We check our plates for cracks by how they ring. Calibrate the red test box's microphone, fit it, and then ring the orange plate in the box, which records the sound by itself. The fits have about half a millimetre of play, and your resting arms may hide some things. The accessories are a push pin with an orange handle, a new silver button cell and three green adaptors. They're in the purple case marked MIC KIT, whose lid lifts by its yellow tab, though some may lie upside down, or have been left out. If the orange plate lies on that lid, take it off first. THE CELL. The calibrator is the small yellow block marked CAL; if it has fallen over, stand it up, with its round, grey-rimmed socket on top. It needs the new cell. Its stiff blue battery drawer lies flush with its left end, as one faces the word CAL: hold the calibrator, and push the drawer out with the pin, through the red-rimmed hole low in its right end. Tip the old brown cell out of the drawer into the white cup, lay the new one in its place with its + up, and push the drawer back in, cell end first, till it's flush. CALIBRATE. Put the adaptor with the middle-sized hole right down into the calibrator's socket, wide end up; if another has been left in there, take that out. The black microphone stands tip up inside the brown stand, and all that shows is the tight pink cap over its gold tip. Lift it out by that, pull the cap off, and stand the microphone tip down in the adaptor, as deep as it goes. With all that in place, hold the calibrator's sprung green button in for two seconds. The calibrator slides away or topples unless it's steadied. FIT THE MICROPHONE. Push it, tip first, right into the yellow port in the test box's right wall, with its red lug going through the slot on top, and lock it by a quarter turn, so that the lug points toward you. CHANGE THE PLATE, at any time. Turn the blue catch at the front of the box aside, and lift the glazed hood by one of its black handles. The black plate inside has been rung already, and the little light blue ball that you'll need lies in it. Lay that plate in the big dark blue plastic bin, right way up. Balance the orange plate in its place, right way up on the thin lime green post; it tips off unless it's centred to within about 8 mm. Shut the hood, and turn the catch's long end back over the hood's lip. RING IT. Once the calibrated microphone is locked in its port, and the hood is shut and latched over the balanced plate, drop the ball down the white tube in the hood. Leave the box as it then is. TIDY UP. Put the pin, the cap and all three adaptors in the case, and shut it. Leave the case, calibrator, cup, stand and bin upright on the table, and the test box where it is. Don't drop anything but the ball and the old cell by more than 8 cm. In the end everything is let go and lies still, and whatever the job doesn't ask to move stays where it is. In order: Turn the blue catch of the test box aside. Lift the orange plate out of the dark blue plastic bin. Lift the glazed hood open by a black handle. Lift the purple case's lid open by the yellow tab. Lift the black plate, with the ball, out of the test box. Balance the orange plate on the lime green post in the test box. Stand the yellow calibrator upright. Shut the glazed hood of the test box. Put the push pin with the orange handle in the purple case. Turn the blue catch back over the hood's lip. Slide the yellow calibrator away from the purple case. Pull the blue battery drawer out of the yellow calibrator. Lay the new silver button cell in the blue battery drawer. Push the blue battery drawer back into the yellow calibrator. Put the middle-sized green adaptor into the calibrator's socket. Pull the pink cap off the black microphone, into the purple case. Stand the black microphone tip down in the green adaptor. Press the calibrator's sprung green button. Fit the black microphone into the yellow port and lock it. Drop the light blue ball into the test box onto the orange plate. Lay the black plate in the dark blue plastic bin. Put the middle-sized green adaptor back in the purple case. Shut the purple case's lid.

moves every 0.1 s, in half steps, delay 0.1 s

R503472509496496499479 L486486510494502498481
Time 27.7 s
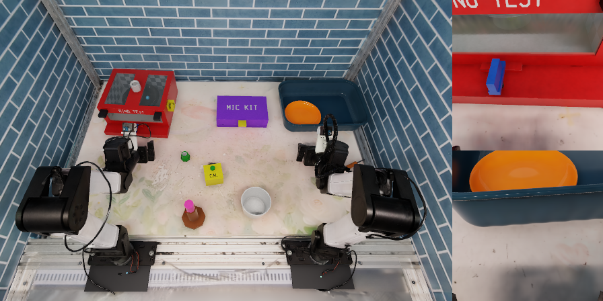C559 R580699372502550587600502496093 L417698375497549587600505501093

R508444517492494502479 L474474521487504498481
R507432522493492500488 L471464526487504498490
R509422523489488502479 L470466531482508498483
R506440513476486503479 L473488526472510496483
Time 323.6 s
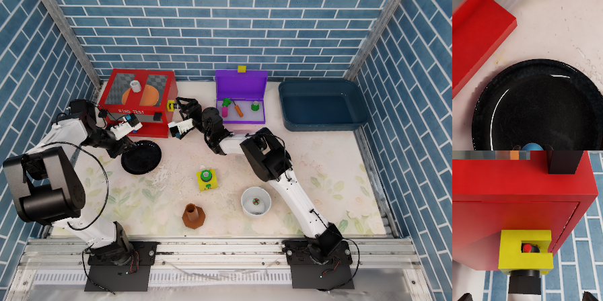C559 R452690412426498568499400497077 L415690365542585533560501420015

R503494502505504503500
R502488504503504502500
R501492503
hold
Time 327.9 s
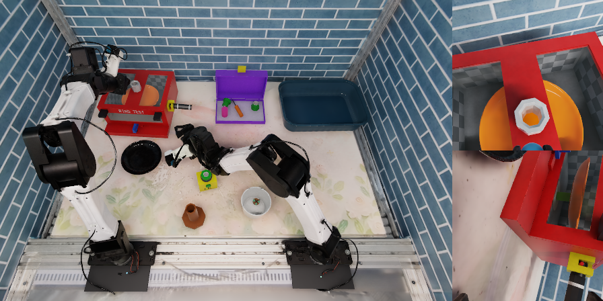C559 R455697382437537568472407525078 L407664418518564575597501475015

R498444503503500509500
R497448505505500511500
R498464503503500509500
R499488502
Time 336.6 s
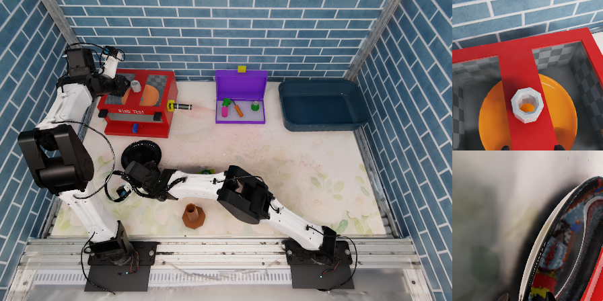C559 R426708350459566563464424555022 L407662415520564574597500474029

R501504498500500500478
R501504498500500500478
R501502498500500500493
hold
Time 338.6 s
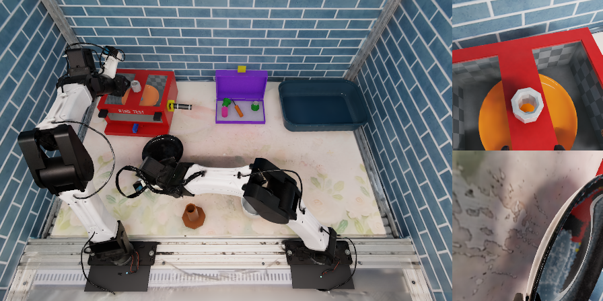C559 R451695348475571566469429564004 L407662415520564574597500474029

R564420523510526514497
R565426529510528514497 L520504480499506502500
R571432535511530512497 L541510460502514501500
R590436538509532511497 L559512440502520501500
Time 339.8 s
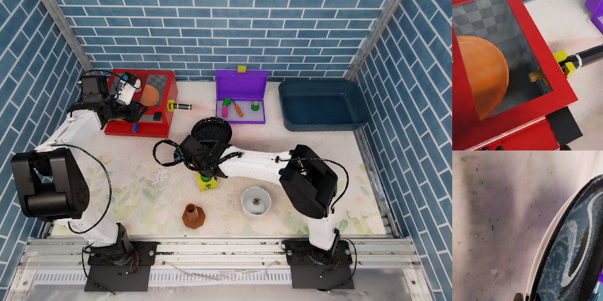C559 R488690363503569572498428569004 L425671391534566567589500454040

R595444546513534506497 L568496433507528500500
R594446543511534505497 L567496431508526498500
R595446541512534503497 L568500430506526499500
R595446541512534503497 L568500430506526499500
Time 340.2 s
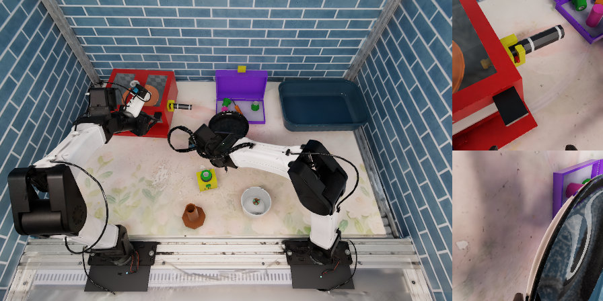C559 R502689370514569571509428569004 L435674380542566563583500445044

R597446542512534503497 L567500431506528499508
R597446542512534503497 L565504430506526499508
R596446539513532502497 L563504429506526499500
R595444541513532502497 L565504430507526497500
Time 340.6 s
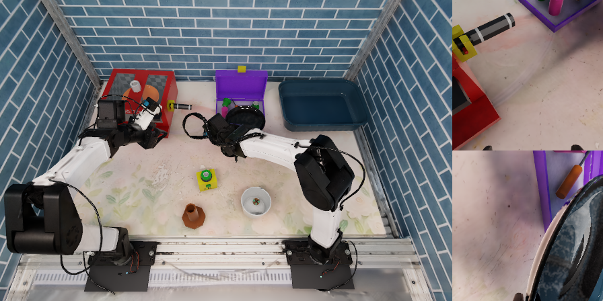C559 R515688377525569568520428566004 L444676369548566558576500435052

R592444542513532502497 L563504429507526497500
R591444543513532502497 L562506431504526498500
R590444545513532502497 L562506431504524498508
R587446546513532499497 L562506431504524498508
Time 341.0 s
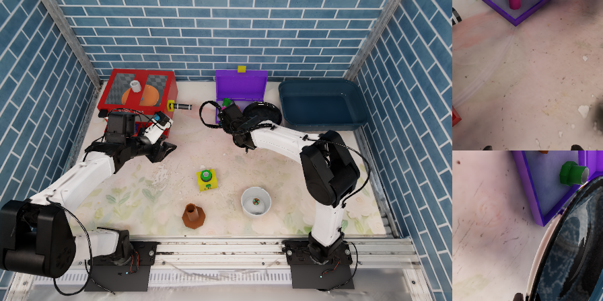C559 R527688383533569564528428564004 L452678360554565553569501428053

R586452547513532499497 L559508429504522498505
R587460546509532497497 L557510432501520498500
R591470543508532496497 L554510433501518498500
R592472542506532494497 L553512434501516498500
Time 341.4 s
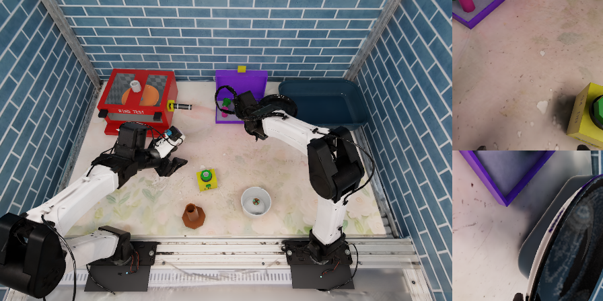C559 R542685391543568559539427556004 L463681347562565544557501418059

R591468541506532494497 L550514435501516498508
R590464542508532496497 L549514437498514499508
R591464541508532496497 L548514438498514499500
R593466537507534493497 L531508460498506499500
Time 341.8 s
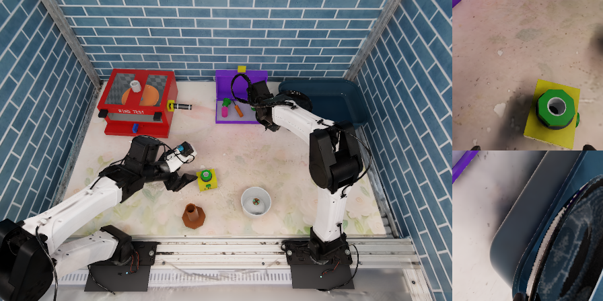C559 R555684398551569552547427550004 L472684336567565536547501412067

R593468537506534492497 L513502480
R593470537504532493497 L501496498
R593468533504532493497 L499494502
R594468531504532493497 L498496499
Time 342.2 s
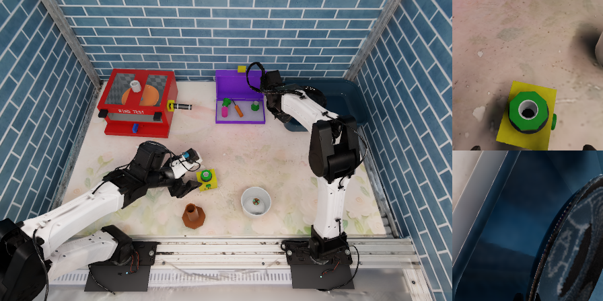C559 R568684405558568544554427542004 L474685334567565535546500411067

R594466531503532492497 L498496499
R593468530503532492497
R592470527501532491497
R588472520501530491497
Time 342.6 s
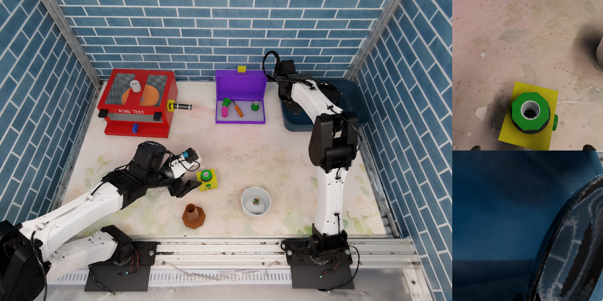C559 R580683412563568537559427533004 L473684334567565537547501412067

R568474509499524490497
R558484500498516492497
R547488498498512492497
R545490501500508493497
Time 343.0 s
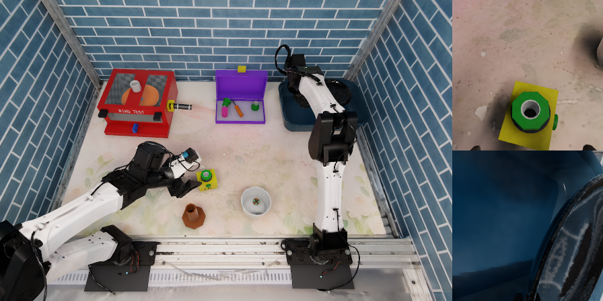C559 R590684415567568530562427528004 L473684334567565537548500412067

R542488506501506491497
R538486508503506492497
R531482511504504493497
R527478510504504493497
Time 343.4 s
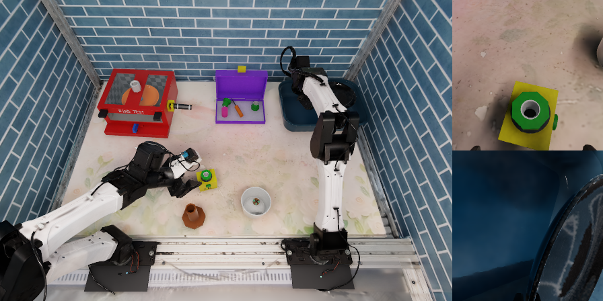C559 R595686416568568527563427527004 L473684334567565537548500412067

R527478510504502493497
R527478510504502493497
R525480509504502493497
R521480509504502493497
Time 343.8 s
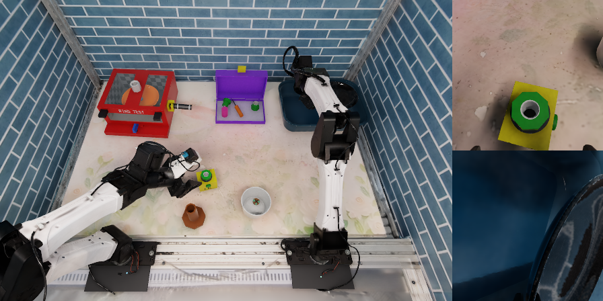C559 R597687417568568527562427527004 L473684334567565537548500412067

R514478507504502493497
R511474505506502494497
R511472505506502494497
R511472505506502494497
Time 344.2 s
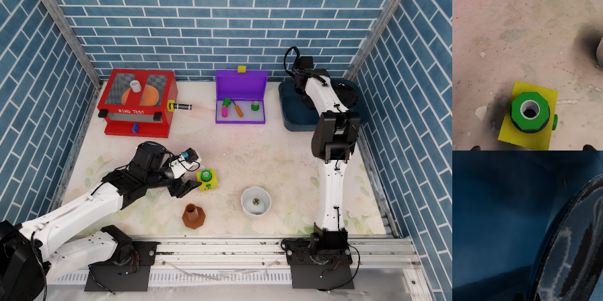C559 R598688417568568527562426527004 L473684334567565537548500412067

R511472502503502495497
R511474502503502495497
R510478499503502495497
R508490496
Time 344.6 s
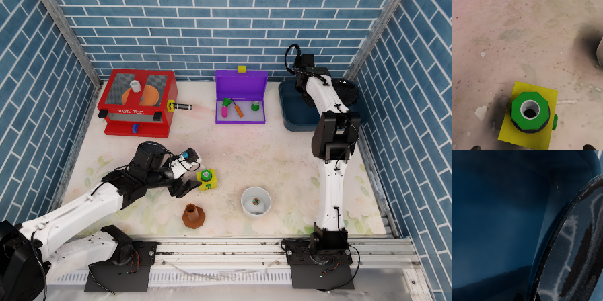C559 R599685418569566529562425524004 L473684334567565537548500412067

R506494494
R503496495
R501498496
R499498497
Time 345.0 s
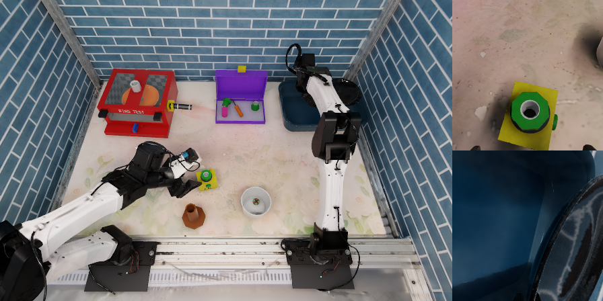C559 R599685418570565528561424524004 L473684334567565537548500412067

hold
R499496497
R499496497
R498496499
R500492500
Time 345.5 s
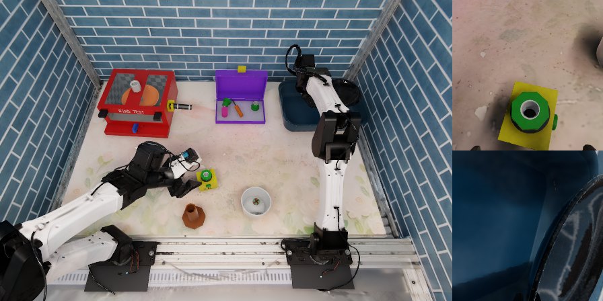C559 R599686417570566527561425525004 L473684334567565537548500412067

R499492502
R499492502
R498522503505504503497 L511516505
R494552506507508507497 L521530512499500502500
R494552506507508507497 L520528513
R494564508508506506497 L520524520
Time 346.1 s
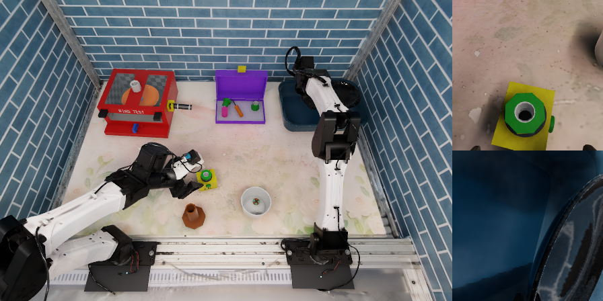C559 R599689417570566526562425524004 L475689333566567534546499411067

R494572513508504506497 L522514524504496498500
R495580511506504506497 L524514525504496498500
R496568514507502504497 L522512524504496498500
R495566516507502504497 L519504522505494496500
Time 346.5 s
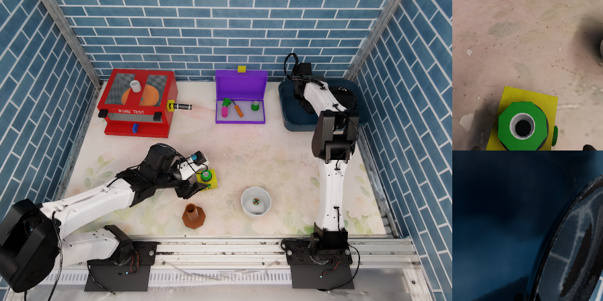C559 R599694417570566527562425521004 L478692335566567533545499411067

R496572509 L517500521505494496500
R496568509 L516500520505496496500
R496568507 L512502518504496498500
R497566505 L512500518502496497500
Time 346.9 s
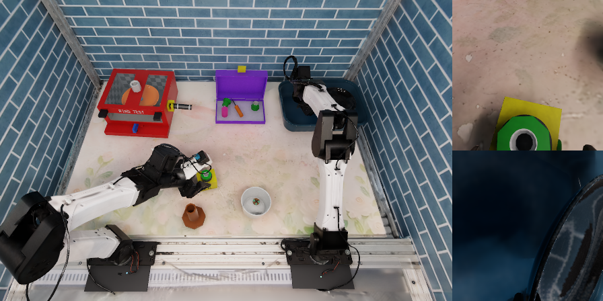C559 R599698418570565528562424519004 L480693336567566535546500411067

R496564502 L512498515502496497500
R497564505 L507498514
R497564508 L506496513
R497560505 L506496513
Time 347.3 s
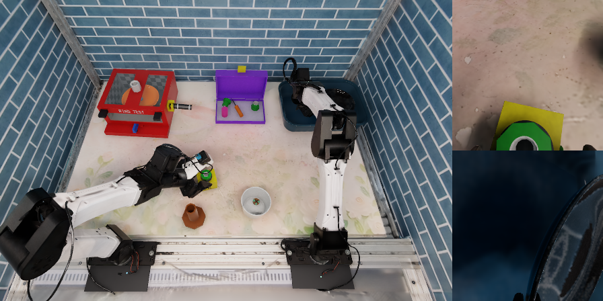C559 R599700418570565529562424519004 L481693337567566535546500411067

R498554503 L504496512
R498546503 L504498512
R498542503 L503496509
R498542503 L503494509
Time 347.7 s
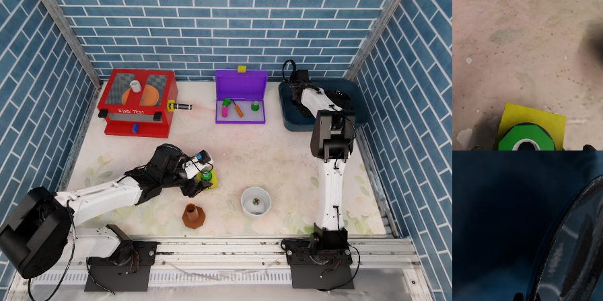C559 R599702419570565528562424519004 L481693337567566535547500412067

R497538501 L503492507
R497528501 L502494504
R496510502 L502494504
R498500503 L502494504
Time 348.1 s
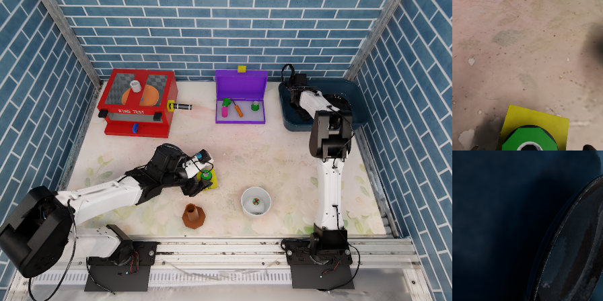C559 R599708419570566527563425520004 L481693338567565536547500412067

L502496501
hold
hold
hold
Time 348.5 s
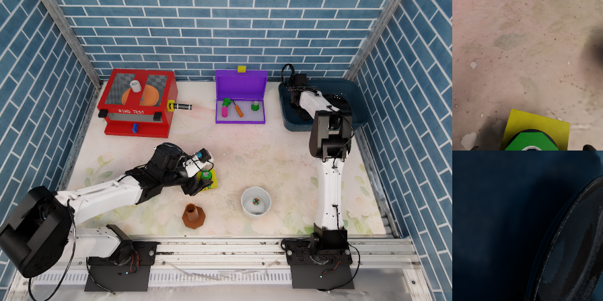C559 R599708419570567527564425519004 L482692338567565537547501412067

R499498502501500498517 L498502499500500500460
R500498500501500498517 L498502499500500500460
R500498500500500500513 L498502499500500500460
R495504497 L498502499500500500467
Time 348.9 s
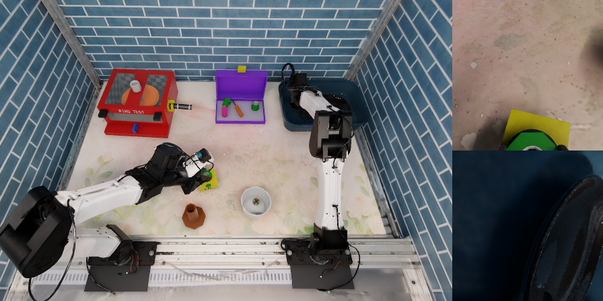C559 R599707419571565528563424518019 L482692338567565537547501412033

R495504497 L498502499500500500467
R496504495 L498502499500500500467
R482486491 L500474500503500499490
R468470486499498502500 L502448501504500498490
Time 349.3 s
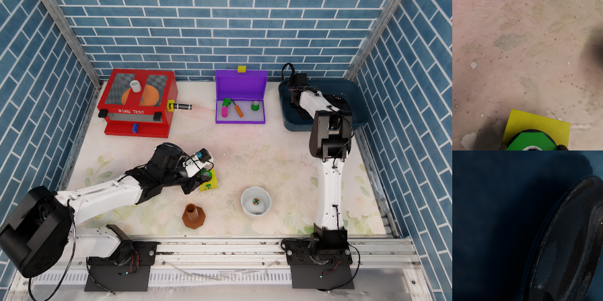C559 R599707419570565528563424518020 L482692338567565537547501412033

R459458482 L500424500
R451444480 L501410498
R461416486 L506432509
R478388493507498500500 L509464515494498506490
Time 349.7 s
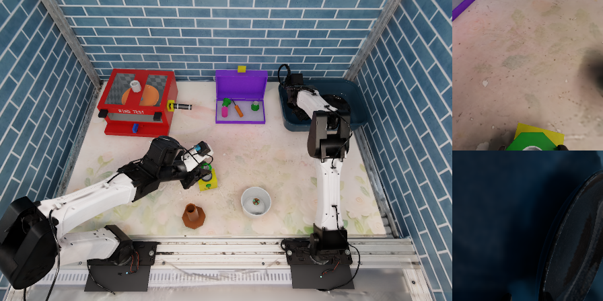C559 R594706416569567526564426522020 L483678340569560540548504412033

R494364501511500498500 L512488522489496509490
R499374502513500499500 L508502517487496508490
R494380498515500503508 L517504535491494506490
R488392492514498507508 L528508552495492504490
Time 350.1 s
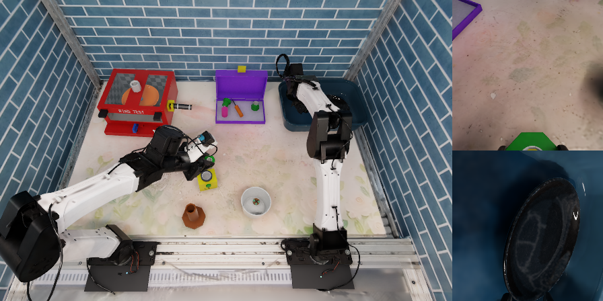C559 R592692418568567529564426519023 L486676344567563539549502413033

R483394493517496511505 L539510571497490501490
R486408496517498511500 L529502555501492498490
R483416501522496514505 L532494560505492496490
R477428502527496518505 L539490569505490496490
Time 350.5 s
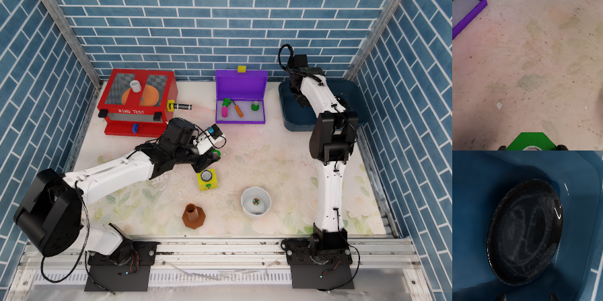C559 R591684417565569532568429517028 L490680352565566539551500414033

R472436503530494520500 L548492584505490496490
R470438506533494522507 L547498589505488496490
R469438511537494524507 L545500585504488498490
R468436515538494525500 L545500585504488498490
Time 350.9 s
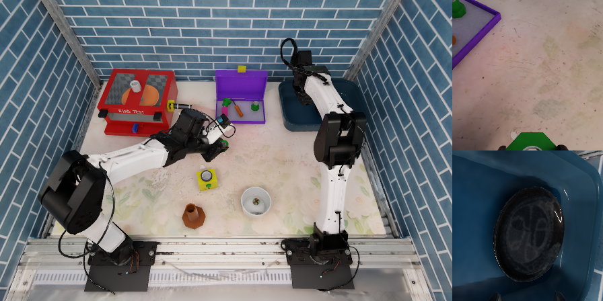C559 R587679416556573540575435512038 L498682365563565543556501417033

R468436515540494526507 L545502585504488498490
R467434517541494525507 L545504585502488497490
R467434517541494525500 L541506582501488498490
R466432518541494525508 L541508582500488500490
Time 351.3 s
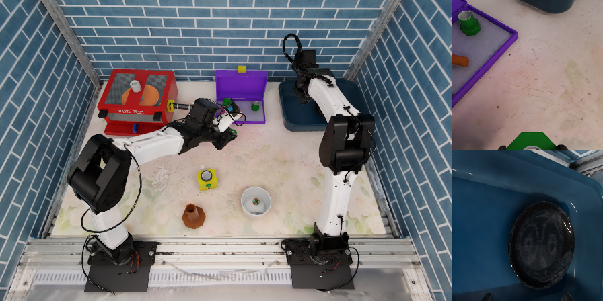C559 R583676416547573550582443508044 L505683376561564546559501419033

R466432518541494525508 L540512581500488500490
R466430518541494525500 L536518576496488502490
R470436516540494526507 L534524573495488504490
R472442517538496525507 L535528571492488504490
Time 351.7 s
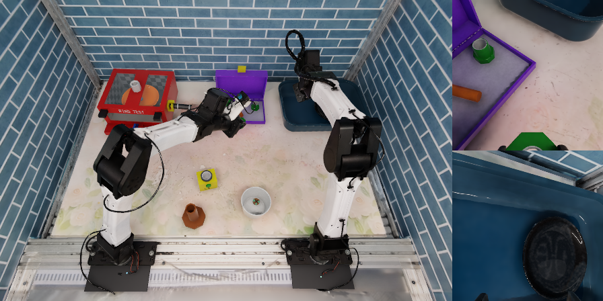C559 R578672417535571561589454502054 L514684391560562550563502422033

R475446517538496525500 L535528571494488506490
R483448515531498518500 L532528571492488504490
R491450513526498512500 L532532571492488504490
R497448512522500507500 L529534569492488504490
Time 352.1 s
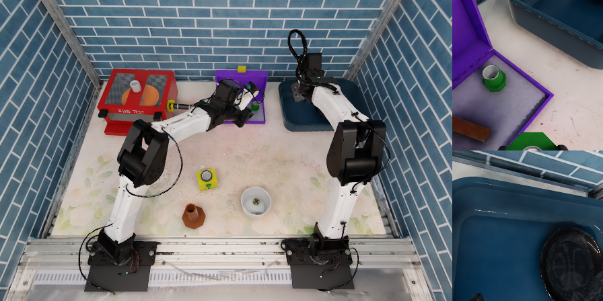C559 R575672418527569567593463501057 L522685404559561554567501425033

R502452508518500502500 L526550558491490506490
R502454504516502501500 L518564545490492508490
R502454504514502500500 L510568533490492508490
R502458504514502500500 L501568520490494508490
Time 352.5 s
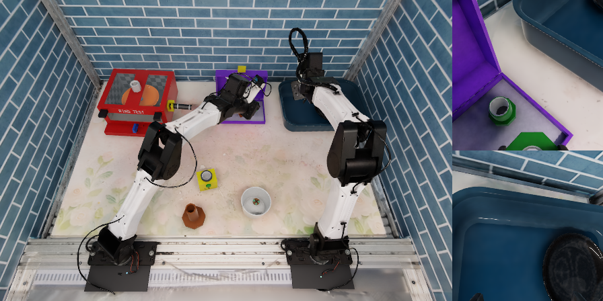C559 R575670419526567569593464500057 L527688413557560556569501428033

R502470504510500499500 L500560512494496506490
R503488502 L499548509495498504490
R503504499 L499538509
R503512499 L500530507
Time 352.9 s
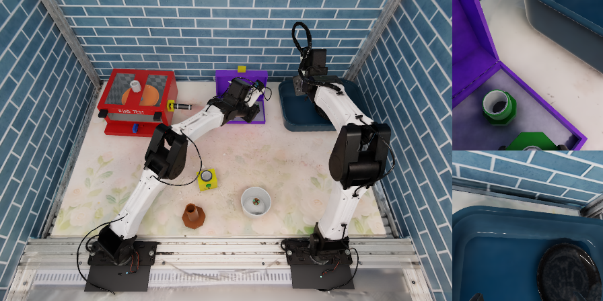C559 R575664419526563573593464497057 L528697414555563554570501428033

R501510498 L499526504
R501508498 L499526504
R500508500 L498532503
R500508500 L497540501
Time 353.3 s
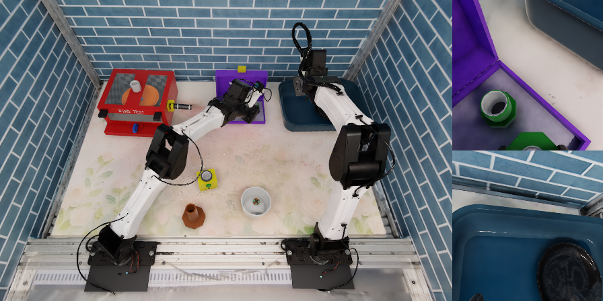C559 R575665419526563573593464497057 L528697415556562555570501428033

R500506500 L496540499
R502506501 L496532499
R502506501 L496528502
R500506500 L494528501
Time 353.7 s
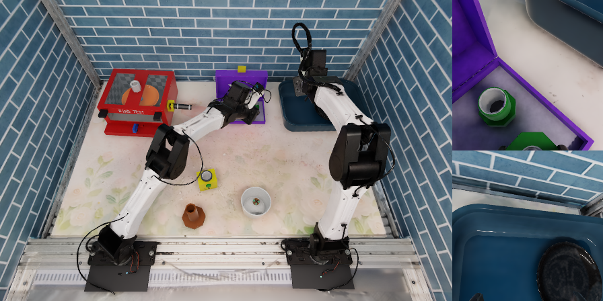C559 R575665419526563573593464497057 L528699414556563555570501428033

R500506500 L494526501
R500506500 L494526501
R500506500 L496526499
R500506500 L496522499
